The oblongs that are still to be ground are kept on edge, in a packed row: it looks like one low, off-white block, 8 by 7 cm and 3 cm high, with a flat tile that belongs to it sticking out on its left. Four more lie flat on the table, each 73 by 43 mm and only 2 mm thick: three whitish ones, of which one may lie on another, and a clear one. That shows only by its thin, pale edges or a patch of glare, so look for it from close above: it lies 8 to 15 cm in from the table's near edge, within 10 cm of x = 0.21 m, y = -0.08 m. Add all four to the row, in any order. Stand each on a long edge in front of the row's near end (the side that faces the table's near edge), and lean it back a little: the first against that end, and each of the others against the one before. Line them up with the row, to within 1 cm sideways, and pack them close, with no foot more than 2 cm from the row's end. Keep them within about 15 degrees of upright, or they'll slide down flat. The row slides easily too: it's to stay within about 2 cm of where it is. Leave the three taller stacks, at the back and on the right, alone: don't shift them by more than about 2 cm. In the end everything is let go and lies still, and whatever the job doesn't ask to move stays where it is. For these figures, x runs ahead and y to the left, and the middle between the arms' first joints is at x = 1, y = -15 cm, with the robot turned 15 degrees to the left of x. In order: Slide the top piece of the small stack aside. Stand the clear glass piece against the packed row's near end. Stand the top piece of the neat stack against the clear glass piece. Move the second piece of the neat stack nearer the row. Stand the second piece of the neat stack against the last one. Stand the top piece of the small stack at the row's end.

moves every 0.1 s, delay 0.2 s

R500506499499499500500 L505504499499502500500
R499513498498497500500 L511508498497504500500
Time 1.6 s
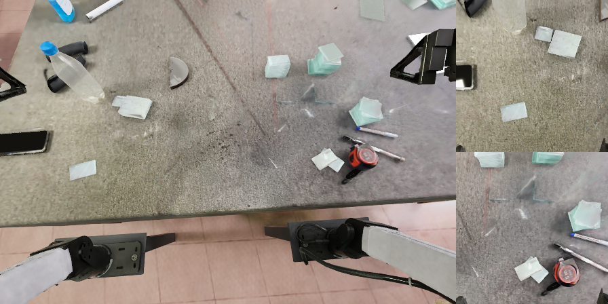C569 R585565313499586550600500503092 L412566302498588547599497510092

R498525496496494500500 L522515497495508500500
R497530494497491499500 L530519495494510500500
R497525493498492500500 L526517494495509501500
R497526493498491500500 L526515494495508501500
R497529494498490500500 L527516494496509502500
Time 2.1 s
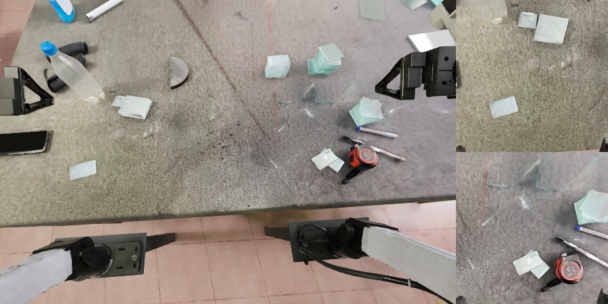C569 R585576312496590542600500509092 L422574301505592538600496497092

R496535492497489500500 L532519494495510502500
R497523494498491500500 L521512496497506501500
R497523494498491500500 L521512497497506501500
R497526496499490500500 L524516497496507502500
R496535493497489500500 L532522496494510502500
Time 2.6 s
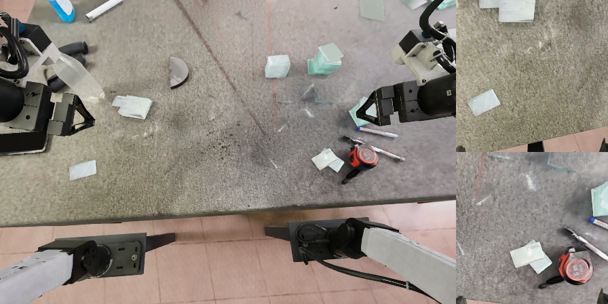C569 R584589309493593536598500520092 L433582298508595528598496483092

R497524495498492500500 L521516499496506502500
R497524495498491500500 L521517500496505502500
R497527496499491499500 L525519499495507503500
R497536493496489499500 L532524497493509503500
R497525494497491500500 L522518499495506503500
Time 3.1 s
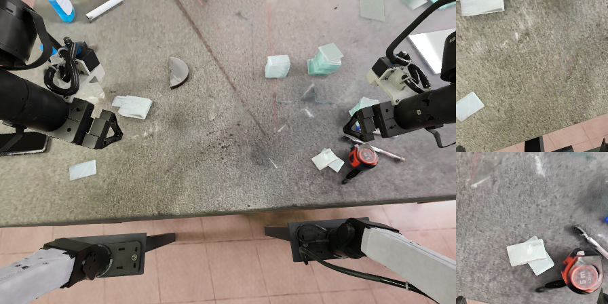C569 R583603307491595529595500530092 L445590295510598519595497468092

R497525495498491499500 L521518499496506503500
R497531497498491499500 L525519499496507503500
R497538493495490499500 L532524498494510504500
R498528494496492499500 L522519499495506503500
R498525496497493499500 L522519499496506504500
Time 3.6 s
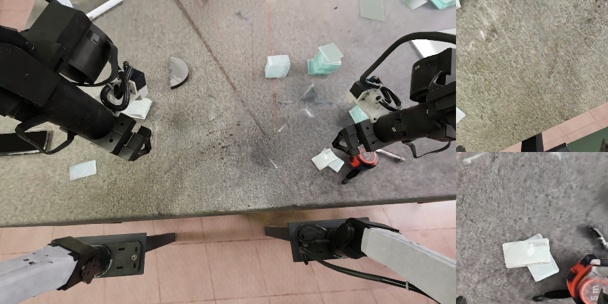C569 R583616304490597523592500540092 L457599294507599508589497455092

R498526499498493498500 L526520499496508504500
R498533496497493498500 L533525497494510505500
R498525496497494498500 L523518499496506504500
R498519496498496499500 L524515501498506503500
R498516500500496499500 L528515502498508503500
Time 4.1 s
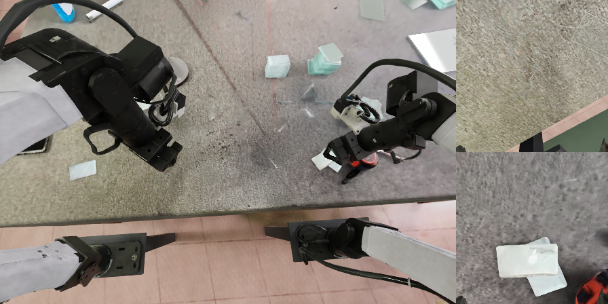C569 R583628302490598518589501546092 L467609291501600497582497443092

R497519499499497499500 L536520502497511504500
R497515498498497500500 L528513505499507502500
R497511498 L529510507500508502500
R498507500 L533511507500509502500
R498507500 L539517505498512504500
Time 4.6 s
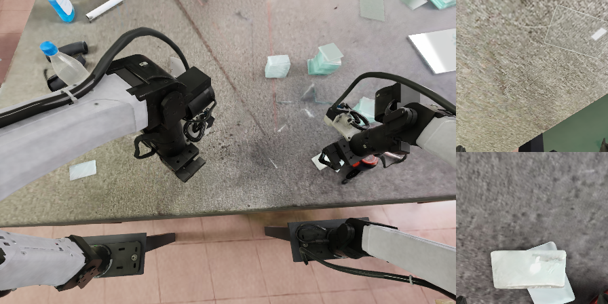C569 R583634302490598516588501547092 L476617288494599489575497434092

R498506500 L528513503499509503500
R498504500 L525512505500509502500
R498503500 L523510506500509502500
R498502501 L524513506500509503500
R498502500 L520513504499509503500
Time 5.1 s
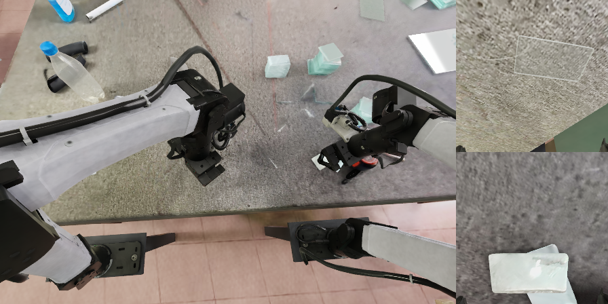C569 R583635302490598516588501548092 L487625288487598486566498425092

R498502501 L514506504500506502500
R498502500 L511504506501505501500
R498502501 L510504506501505501500
R498502501 L509506506501506501500
R498502501 L509507505501506501500
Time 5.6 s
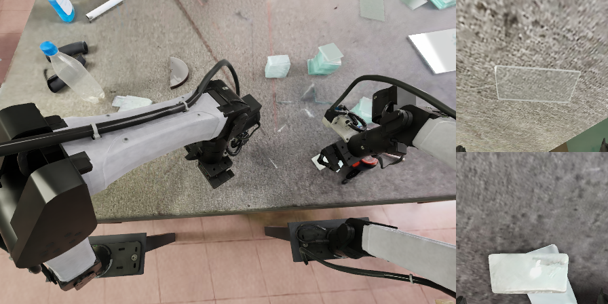C569 R583635302490598516588501548092 L491630287481597484560498420092

R498502501 L509506505501505501500
R498502500 L509503506501504500500
R498501499 L508503507501504500500
L507504507501504500500
L507503506502504500500
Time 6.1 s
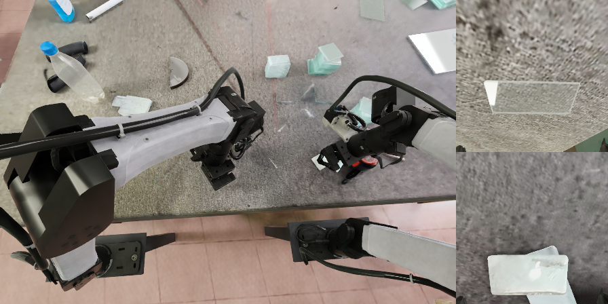C569 R583635302490598516588501548092 L492634287478596483555498417092

L507501506502503500500
L507498506502502499500
L507498506
L507498506
L507498506
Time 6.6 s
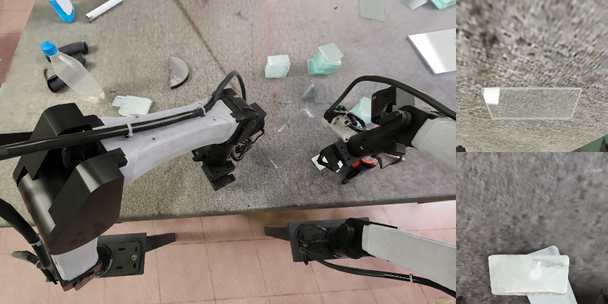C569 R582635302490598516587501549092 L492635287476596483554498416092

L507498506
L507498506
L507498506
L505499504
L502499502
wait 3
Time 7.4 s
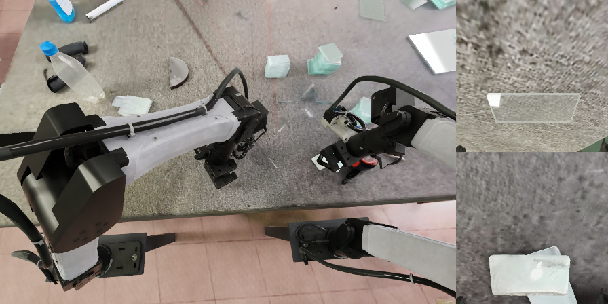C569 R582636302490598516587501549092 L494634288477596484553498415092

R499507500 L498509497500500501500
R499513499500502500500 L494518494499499503500
R498519498 L493523492499499503500
R499521497 L491526491498499504500
R499516497 L492519493499499503500
R500512497498503500500 L493516494499499503500
R500510498 L493515494499498502500
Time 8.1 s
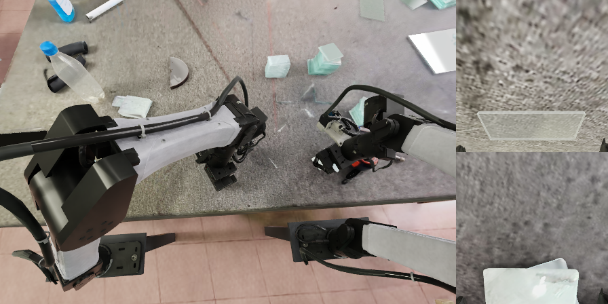C569 R582642301490598517587500550092 L493640287476596484552499415092

R501510496498503500500 L493516494498498503500
R500509493497503500500 L491515493498498503500
R500508493497503500500 L492514493498498503500
R500510491496503501500 L491514493498498503500
R500512488495503501500 L491517492498498503500
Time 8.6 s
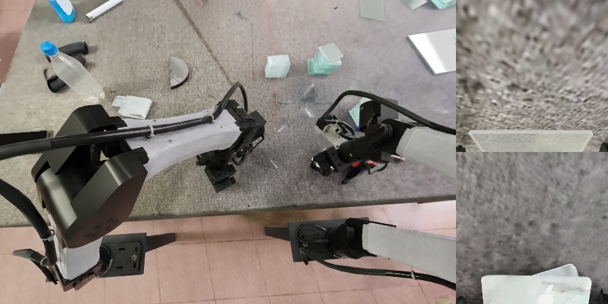C569 R581644301490598517587500550092 L493642287476596484552499415092

R499513487494502501500 L491518492498498504500
R499513487494502501500 L490518492498498504500
R499513487494503501500 L490518492498498504500
R499513487494502501500 L490518492498498504500
R499513487494502501500 L490518492498498504500
R499513487494503501500 L490518492498498504500
R499513487494502501500 L490518492498498504500
R499513487493502501500 L490518492498498504500
R499513487493502501500 L490518492498498504500
R500513487494503501494 L490518492497498503494
R500513487494503500494 L490518492497498503494
R499513487494503501489 L490518493497498504489
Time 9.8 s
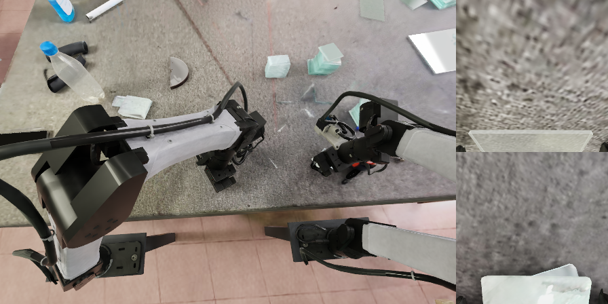C569 R582644301491598518587499549088 L493642287476596483552498415088

R499513486493503501489 L489518494498498504489
R499513486493503501489 L489518494498498504489
R499513485493503500489 L489517494498498505489
R499508485493502500489 L489512495499498504489
R500503485493502500489 L489506494498498504489
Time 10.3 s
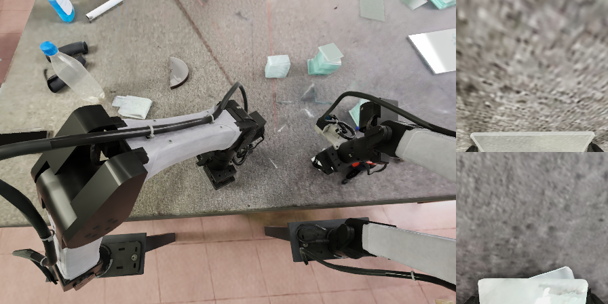C569 R581644301490598519587499549074 L494642287477596483552498415073

R496493486493503500494 L487494495499498504494
R493482488494504500494 L487483497499497502494
R482477496498508499494 L483477501502495498494
R475472508504512498504 L483473507506493492504
R481475514506513498500 L485475508507493491500
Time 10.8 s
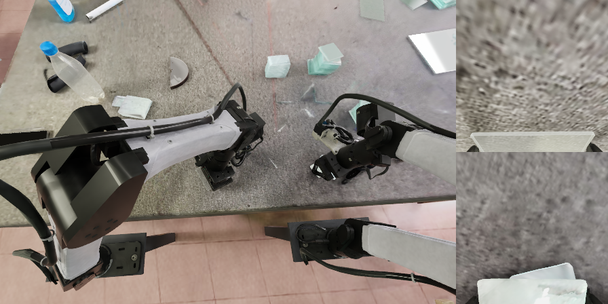C569 R577642293489599508586506550073 L491641285474595481552498415073

R478481513505516499500 L483481510507492490500
R472486510503517499500 L480491508507492490500
R464486509503518499500 L474493508507491489500
R477486511504517499500 L480492504505493491500
R477486512505519498500 L481491504506493491500
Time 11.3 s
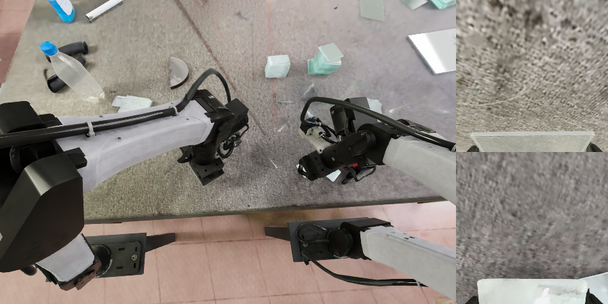C569 R563638293490599510590504544073 L485636290487599490560500420073

R472487511505520498500 L481494505507493489500
R463487511505520499500 L476494507508492488500
R475489512504519499500 L482493504505494491500
R474490512504519499500 L483493502505494491500
R469489513505519499500 L482496503507493489500
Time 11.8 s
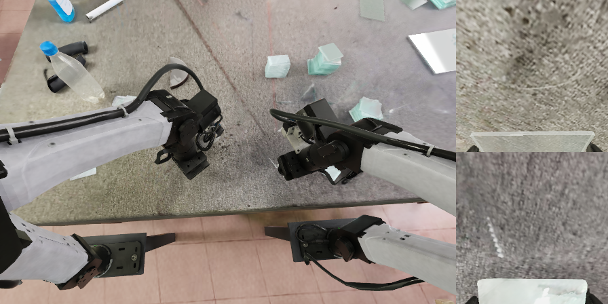C569 R550636292493599512595502532073 L477634295498600500567501426073

R460488512505519499500 L477495505508492487500
R472489512505518499500 L483494502506494490500
R472490512505518499500 L484495502506495490500
R469490511505519499500 L483497503507494490500
R459489510505519499500 L477496504508492489500
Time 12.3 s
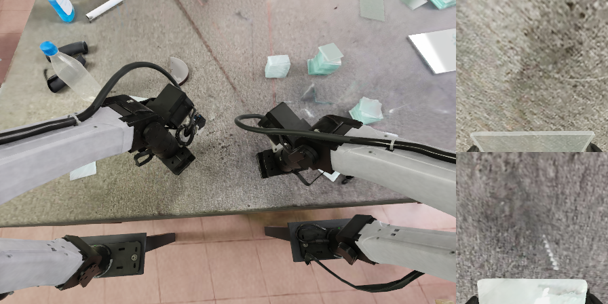C569 R538635292497599514598500519073 L471634299509599512573501432073

R471489511505517500500 L484496501506495491500
R470491512506517500500 L484496502507495490500
R466492511506518500500 L482497504510494489500
R462493510506517500500 L478497504510493489500
R466499510506519500500 L475496505512492488500
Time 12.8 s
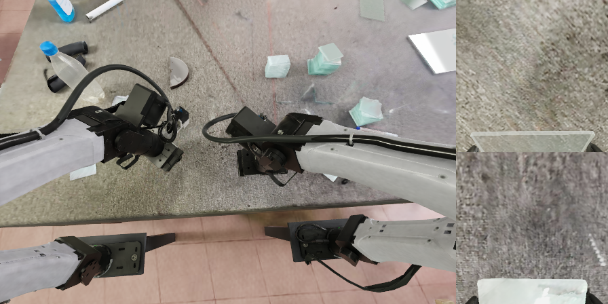C569 R523634291501599515600499506073 L463633303518595526580501440073

R470505511506520499500 L472496508514491487500
R480512511505518499500 L468497509516490486500
R489515511505515500500 L469497509517490486500
R495512513506511500500 L470498507517491487500
R498511511505508500500 L471499506517491488500
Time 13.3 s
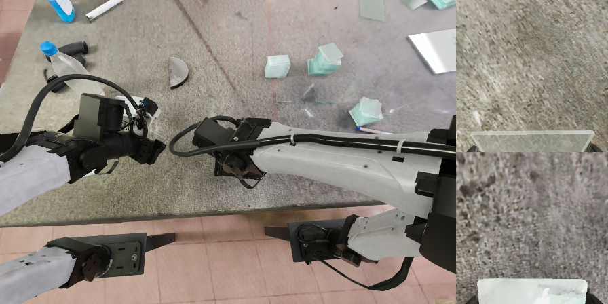C569 R513639291504599516599497490073 L450631311525582552589502455073

R502510508504506498500 L471499506517491489500
R504509506503505497500 L472499505517492489500
R504507506503504497500 L474501504516492490500
R503506506504503498500 L479507501511494491500
R504504506504503498500 L488511495505496492500
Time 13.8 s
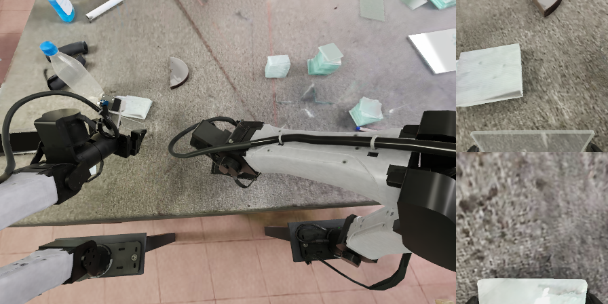C569 R511642292504598517599499485073 L436627320522557579596504471073

R505504505503503497500 L492510496505497492500
R504502506503503497500 L494508498506497493500
R504502506503503498500 L494511497504497493500
R503502506503503498500 L497511493501498494500
R504502506503503498500 L499510493500498495500
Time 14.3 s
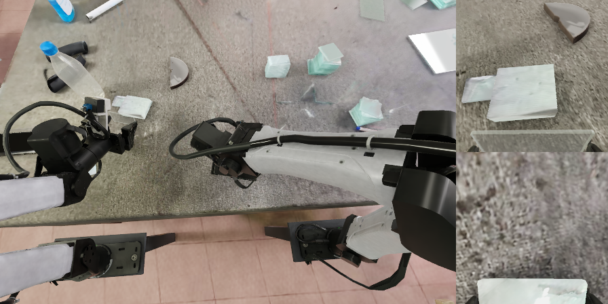C569 R511643292503598518599499485073 L430629324519545587597503478073

R504502506503503498500 L500509495501499496500
R503502506503503498500 L500510497502498496500
R503502506503503498500 L500511496501498496500
R503502506503503498500 L500511494500498496500
R503502506503503498500 L500509494500498497500
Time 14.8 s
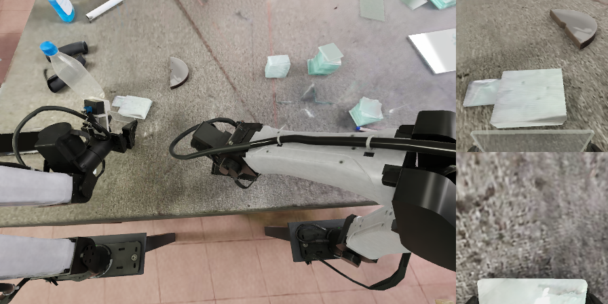C569 R511643292503598518599499485073 L429631326518540590598501480073

R503502506503503498500 L500507493499498497500
R503501506503503498500 L500505491498499497500
R502500505502502499500 L501502492
R501499503 L501502492
R500499503 L501502492
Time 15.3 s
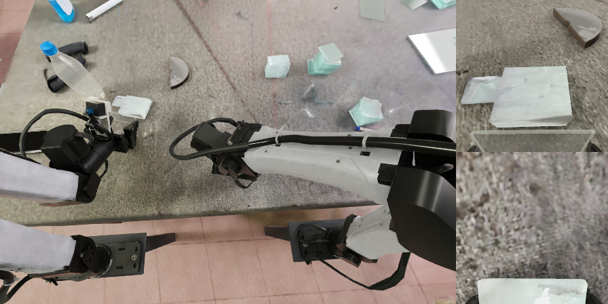C569 R512643293505598519599498483073 L429633326517540590598500481073

R500499503 L501502492
R500499502 L501502492
R500499502 L501502492
R500500502 L501502492
R500499502 L500500494
R500500502 L500498497
R500500502 L501496499
